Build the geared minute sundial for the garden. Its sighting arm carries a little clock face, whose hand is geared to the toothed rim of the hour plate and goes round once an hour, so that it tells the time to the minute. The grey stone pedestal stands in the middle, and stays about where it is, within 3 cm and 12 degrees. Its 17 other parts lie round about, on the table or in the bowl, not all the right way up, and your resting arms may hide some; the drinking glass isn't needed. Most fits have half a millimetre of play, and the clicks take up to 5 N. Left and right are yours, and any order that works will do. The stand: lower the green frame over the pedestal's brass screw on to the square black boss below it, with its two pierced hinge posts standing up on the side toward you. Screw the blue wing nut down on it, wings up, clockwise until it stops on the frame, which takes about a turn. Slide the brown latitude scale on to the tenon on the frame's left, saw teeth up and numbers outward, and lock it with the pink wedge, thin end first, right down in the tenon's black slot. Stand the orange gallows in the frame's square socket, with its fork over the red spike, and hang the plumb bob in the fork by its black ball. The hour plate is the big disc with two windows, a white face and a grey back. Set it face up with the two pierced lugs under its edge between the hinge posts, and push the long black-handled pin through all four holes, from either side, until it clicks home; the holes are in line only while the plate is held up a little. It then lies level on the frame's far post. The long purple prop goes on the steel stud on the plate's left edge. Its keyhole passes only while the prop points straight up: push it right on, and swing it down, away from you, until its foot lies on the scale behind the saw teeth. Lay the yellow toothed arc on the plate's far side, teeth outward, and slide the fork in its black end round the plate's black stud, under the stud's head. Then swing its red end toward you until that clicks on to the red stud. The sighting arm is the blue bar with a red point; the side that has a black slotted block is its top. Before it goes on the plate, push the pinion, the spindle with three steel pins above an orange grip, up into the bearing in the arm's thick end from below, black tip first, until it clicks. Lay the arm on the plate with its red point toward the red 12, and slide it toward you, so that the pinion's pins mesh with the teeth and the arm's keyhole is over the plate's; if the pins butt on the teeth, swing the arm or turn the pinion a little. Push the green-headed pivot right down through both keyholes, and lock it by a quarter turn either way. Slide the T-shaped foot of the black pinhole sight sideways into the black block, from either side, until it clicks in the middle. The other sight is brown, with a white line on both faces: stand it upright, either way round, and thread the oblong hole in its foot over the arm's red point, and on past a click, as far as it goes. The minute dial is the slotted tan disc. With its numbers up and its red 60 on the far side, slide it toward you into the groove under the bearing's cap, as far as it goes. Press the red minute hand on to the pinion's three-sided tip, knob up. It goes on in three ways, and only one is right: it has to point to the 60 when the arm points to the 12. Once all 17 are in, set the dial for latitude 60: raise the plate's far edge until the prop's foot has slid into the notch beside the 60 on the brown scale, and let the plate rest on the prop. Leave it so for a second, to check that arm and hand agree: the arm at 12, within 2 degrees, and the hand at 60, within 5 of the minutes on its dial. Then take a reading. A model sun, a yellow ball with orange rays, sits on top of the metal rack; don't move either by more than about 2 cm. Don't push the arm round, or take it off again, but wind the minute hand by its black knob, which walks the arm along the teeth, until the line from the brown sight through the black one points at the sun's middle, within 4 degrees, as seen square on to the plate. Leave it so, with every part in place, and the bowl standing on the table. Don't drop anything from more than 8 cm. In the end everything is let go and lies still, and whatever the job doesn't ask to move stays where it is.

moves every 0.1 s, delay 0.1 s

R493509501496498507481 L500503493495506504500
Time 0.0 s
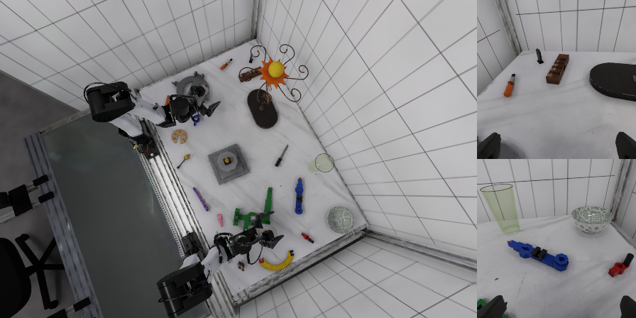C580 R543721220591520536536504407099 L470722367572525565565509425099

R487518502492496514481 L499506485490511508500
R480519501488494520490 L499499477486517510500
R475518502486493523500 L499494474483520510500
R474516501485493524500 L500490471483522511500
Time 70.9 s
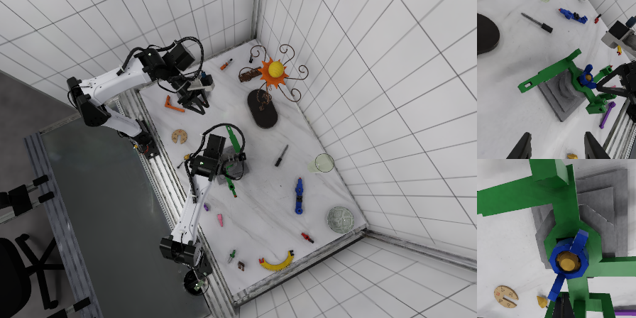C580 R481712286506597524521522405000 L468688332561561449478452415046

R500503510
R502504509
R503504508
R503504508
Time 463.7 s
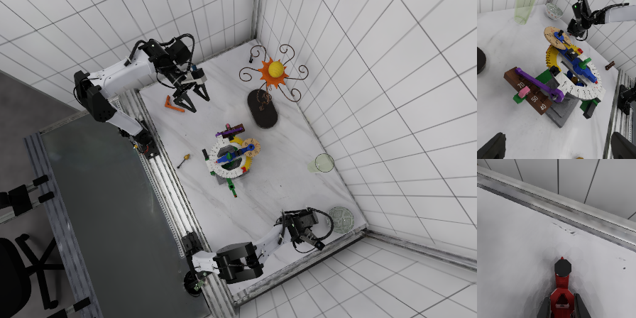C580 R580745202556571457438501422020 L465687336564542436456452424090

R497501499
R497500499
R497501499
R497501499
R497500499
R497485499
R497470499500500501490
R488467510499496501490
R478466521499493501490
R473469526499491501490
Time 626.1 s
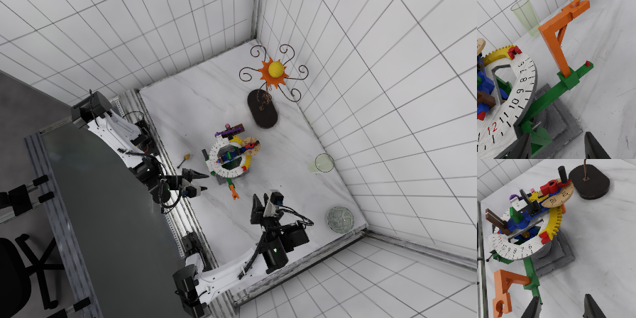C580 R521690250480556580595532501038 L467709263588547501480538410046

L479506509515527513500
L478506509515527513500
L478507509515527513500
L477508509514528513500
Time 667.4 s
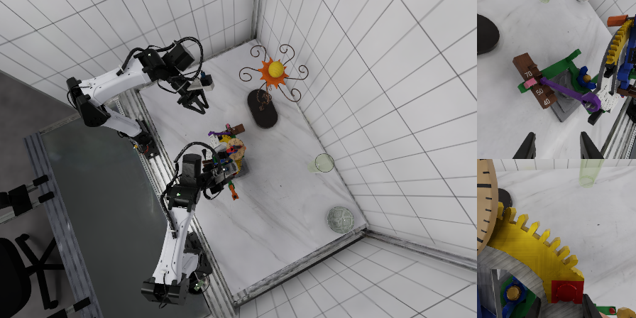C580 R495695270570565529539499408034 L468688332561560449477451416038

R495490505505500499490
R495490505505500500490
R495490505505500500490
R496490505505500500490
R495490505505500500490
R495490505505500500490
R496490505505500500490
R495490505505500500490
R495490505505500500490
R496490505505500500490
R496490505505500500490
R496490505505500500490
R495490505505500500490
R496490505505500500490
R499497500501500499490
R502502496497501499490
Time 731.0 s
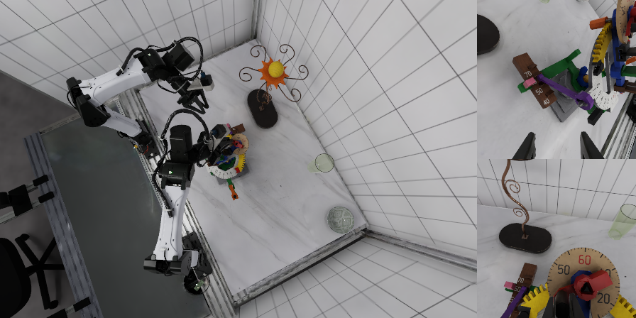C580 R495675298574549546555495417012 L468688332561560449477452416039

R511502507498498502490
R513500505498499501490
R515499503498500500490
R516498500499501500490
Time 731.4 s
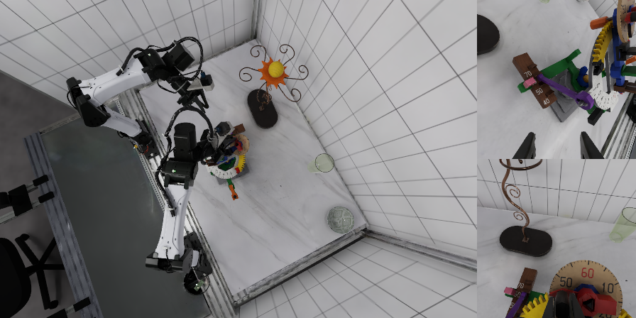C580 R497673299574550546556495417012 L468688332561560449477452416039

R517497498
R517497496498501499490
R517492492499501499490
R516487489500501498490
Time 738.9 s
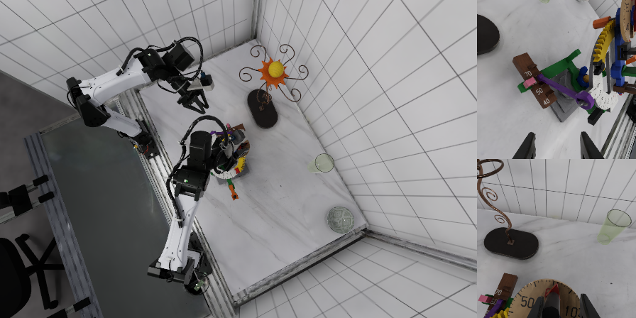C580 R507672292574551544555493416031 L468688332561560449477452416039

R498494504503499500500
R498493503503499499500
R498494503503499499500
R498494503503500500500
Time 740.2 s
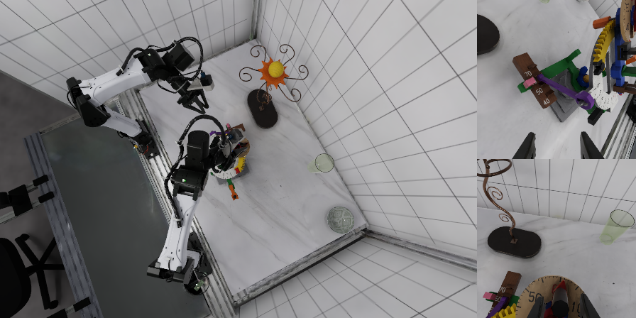C580 R505672293573551545556493417031 L468688332561560449477452416039

R499493503
R499494503
R499495503
R499495503
R499495502
R499495502
R499496502
R499496502
R499496502
R499496502
R499495502
R499496502
R500496502
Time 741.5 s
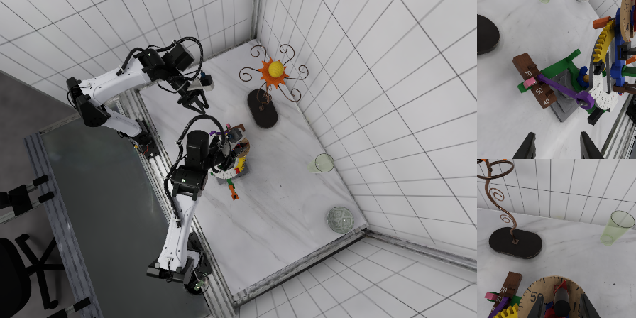C580 R505671293573551546556494418031 L468688332561560449477452416039

R500496501
R500496501
R500496501
R501496501
R501496501
R501497501
R501498501
R501498501
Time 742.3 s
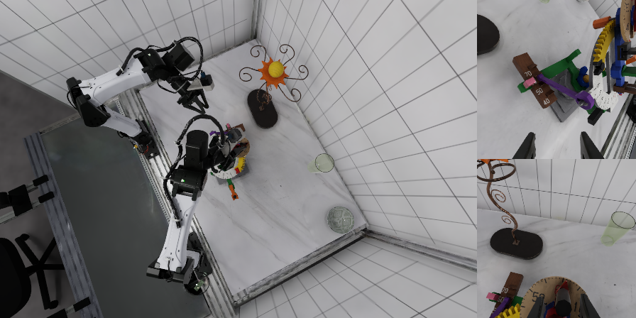C580 R505670293573550546556494418031 L468688332561560449477452416039

R501498501
R501498501
hold
R501498501500500500469
R501499501500500500469
R501501500500500500489
R500502500499500500489
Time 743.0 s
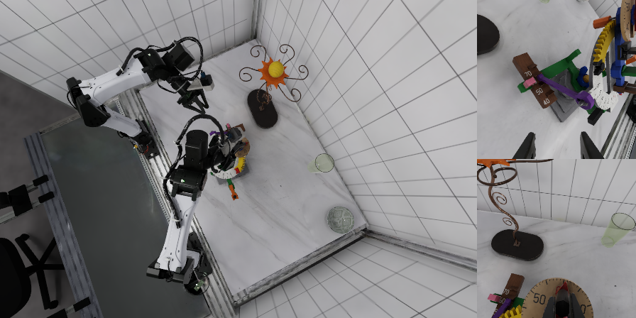C580 R505670294573550547556495418012 L468688332561560449477452416039

R500501500499500500489
hold
hold
hold
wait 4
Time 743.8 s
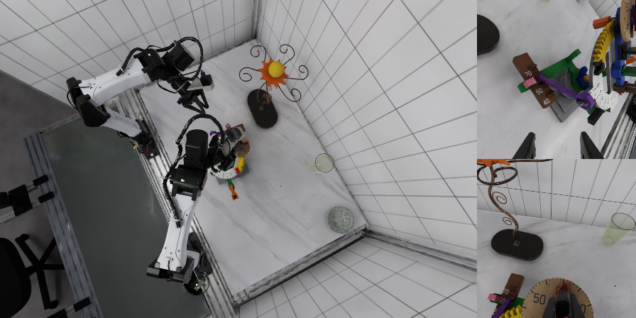C580 R505670294573550547557494418012 L468688332561560449477452416039

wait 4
R500507500499500501490
R500512500497500501490
R498516504497500502490
R496519509496501503490
R492519512497500503490
R488519514497499504490
R486521511497498505490
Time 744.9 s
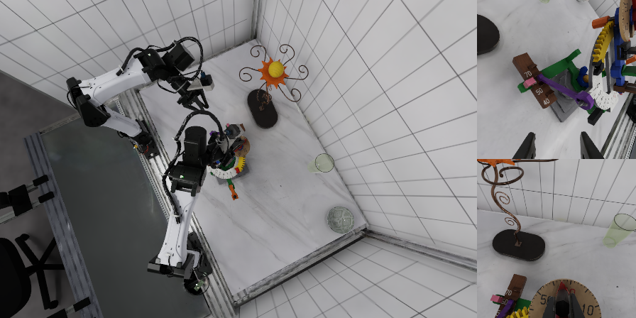C580 R503670297573550547557494418012 L468688332561560449477452416039

R486522511497498505490
R486523508496498505490
R486525506495498505490
R486527504494499505490
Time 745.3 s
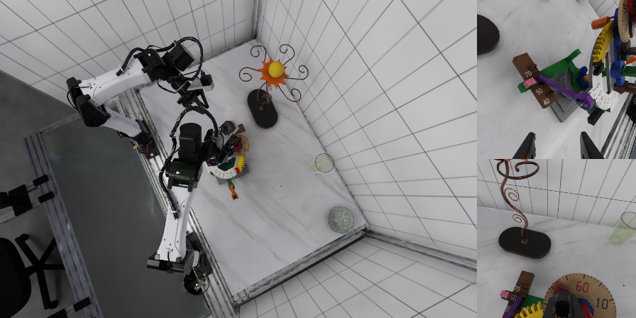C580 R499672299572551548558493419012 L468688332561560449477452416039

R486530502493499505490
R487534500492499505490
R486539497491499505490
R487531495493499505490
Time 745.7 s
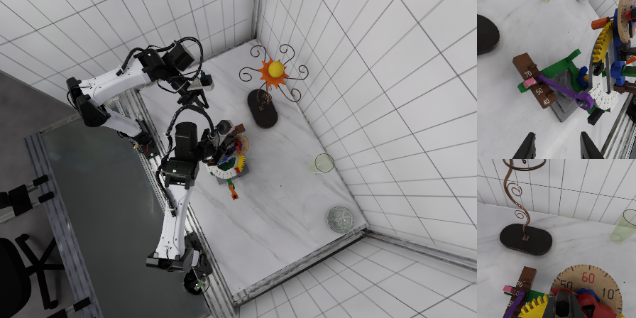C580 R497673299573551546557492419012 L468688332561560449477452416039

R486523493496499504490
R487523491496499505490
R488523490496499505490
R490523488495499505490
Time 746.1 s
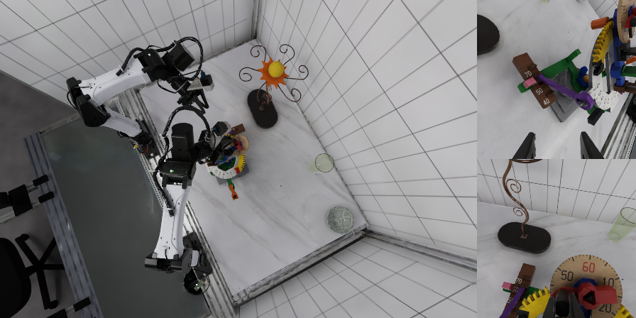C580 R495674298574550545556491418012 L468688332561560449477452416039

R492524487495499504490
R493523485494500504490
R495523483494500503490
R498522482493501503490
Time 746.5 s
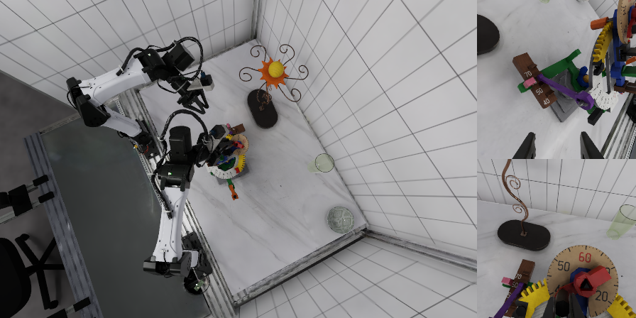C580 R493675296574550545556491418012 L468688332561560449477452416039

R499521479493501503490
R502520478493502502490
R503519476492503501490
R507517476492503501490
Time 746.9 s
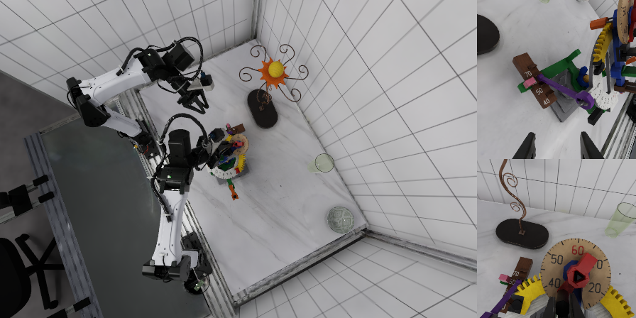C580 R493676293574550545556491417012 L468688332561560449477452416039

R511516476492503500490
R513518474491503501490
R515521474490503501490
R516519476490503501490
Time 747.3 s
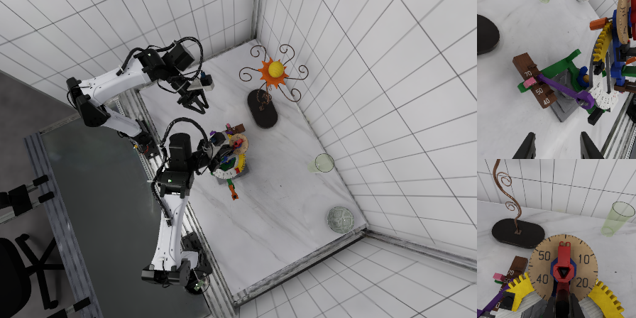C580 R494676290575549544554491416012 L468688332561560449477452416039

R516517477491503501490
R517517478490503501490
R518516478490503500490
R519516479490503500490
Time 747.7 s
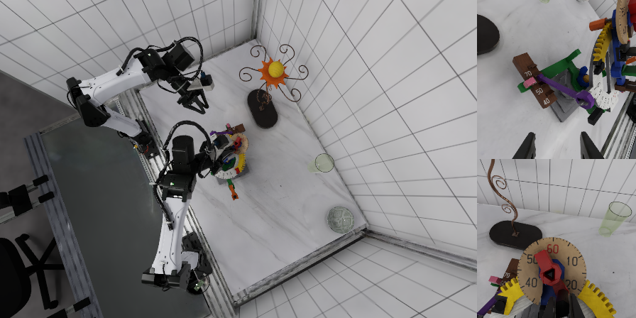C580 R496675289575549544554493416012 L468688332561560449477452416039

R521515479491504499490
R523509481492505499490
R524504483494505498490
R521505483493505499490
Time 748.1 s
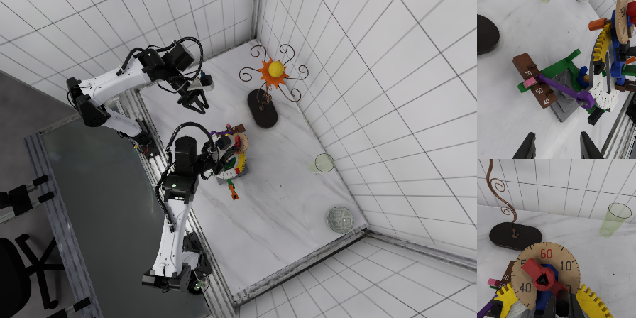C580 R499674289575549545554494416012 L468688332561560449477452416039

R517507484493504499490
R514509484492504499490
R513510484492504499490
R513510484492504499490
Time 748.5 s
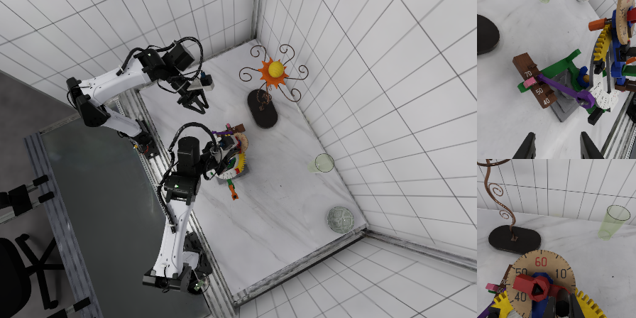C580 R500673289575548545554495416012 L468688332561560449477452416039

R513510484492504499490
R513510484492504499490
R513510484492504499490
R513510484492504499490
R512510484492504499490
R512510484492505499490
R512510484492505498490
R509517482491505500490
R506524480490505501490
R513522483490505501490
R519519485489505500490
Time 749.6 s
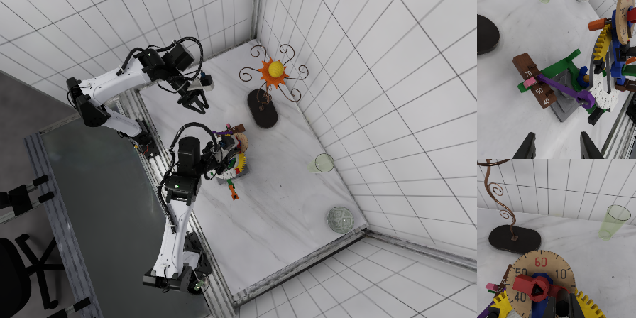C580 R500673289575549545554495416012 L468688332561560449477452416039

R521517489490504500490
R522515491490504500490
R521515495490504500490
R520514497491504500490
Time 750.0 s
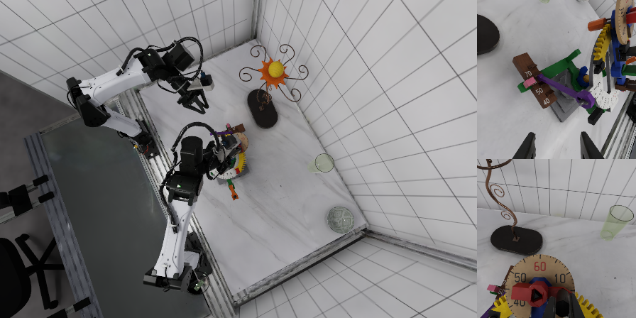C580 R502673290573550546556496417012 L468688332561560449477452416039

R519514500492504500490
R517514503493503500490
R514515505494503500490
R512515507494502500490
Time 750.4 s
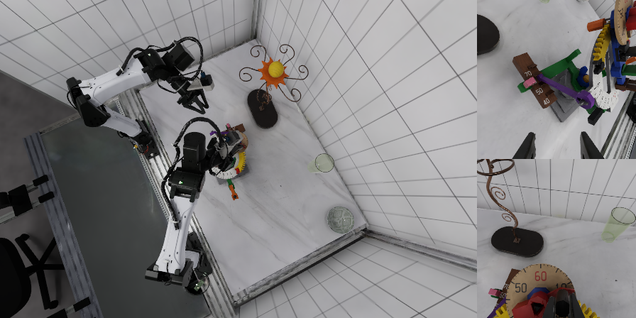C580 R503671293573550546555496417012 L468688332561560449477452416039

R507516510495501501490
R503516513495500502490
R499516514496500502490
R495516516497500502490
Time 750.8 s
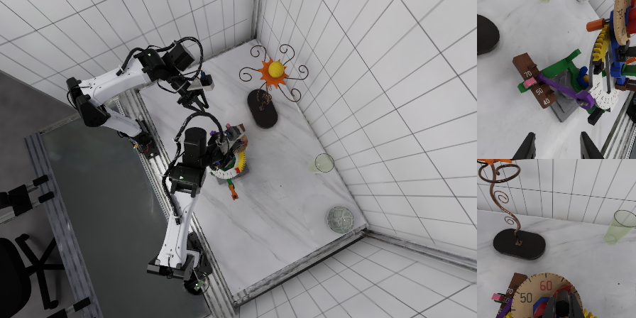C580 R504670296573551546556496417012 L468688332561560449477452416039

R492517517498500502490
R489518517498499503490
R487519517498498504490
R485520516497498504490
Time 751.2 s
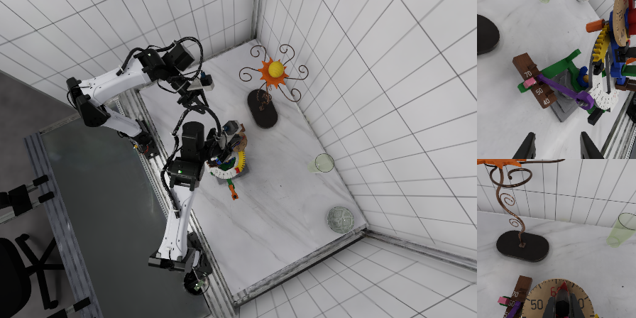C580 R502670300573550546556495417012 L468688332561560449477452416039

R483522515497497505490
R481524515497497505490
R480527513496497505490
R479529511495497506490
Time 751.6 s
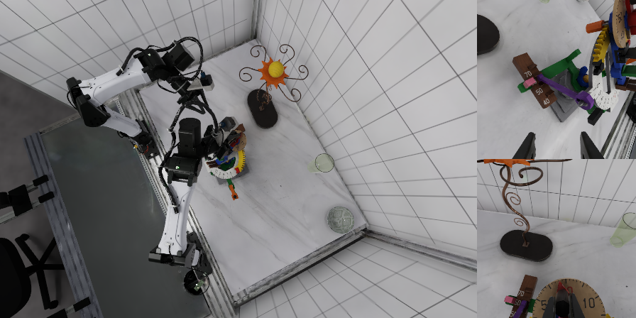C580 R499671303573550547556495418012 L468688332561560449477452416039

R479532508494497506490
R480534505493498506490
R480538502491498505490
R481542499490498505490
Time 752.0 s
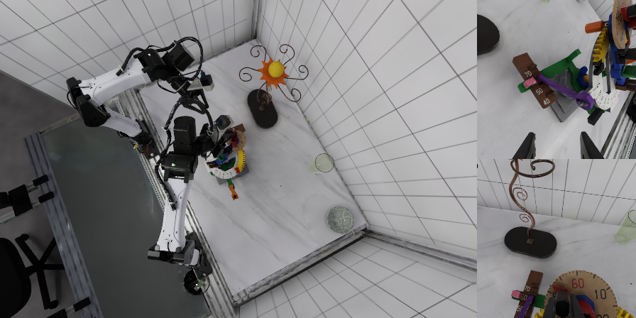C580 R495672304572551547557494418012 L468688332561560449477452416039

R482533496493499504490
R483524494496499504490
R485524491495499505490
R487524489495499505490
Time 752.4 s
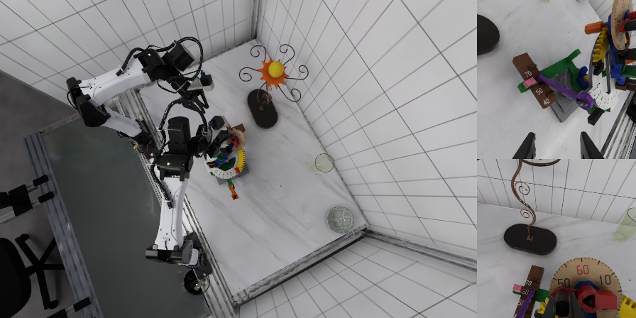C580 R492674303574550546556492418012 L468688332561560449477452416039

R488525488494499505490
R490525485494500504490
R493524483494500503490
R495523482493501503490
